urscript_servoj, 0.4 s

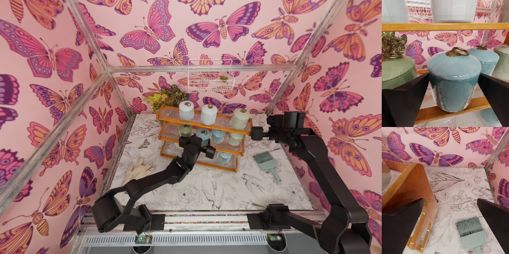R joints 1 70 73 -44 -1 -1, 353 -296 279, 76 3 -65, 4 -100 -1, 86. L joints -48 86 45 30 -23 -4, 349 13 222, 90 -41 -16, -42 -91 0, 72. Camera -48 69 800, 63 0 -77, -1 -100 -1
servoj([0.0144, 1.2258, 1.2809, -0.7681, -0.0246, -0.0116]) # right
rq_move(0) # right
servoj([-0.8443, 1.4992, 0.7893, 0.5274, -0.4074, -0.0716]) # left
rq_move(43) # left

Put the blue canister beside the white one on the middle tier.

servoj([-0.8329, 1.5352, 0.8105, 0.5422, -0.3999, -0.0713]) # left
rq_move(84) # left
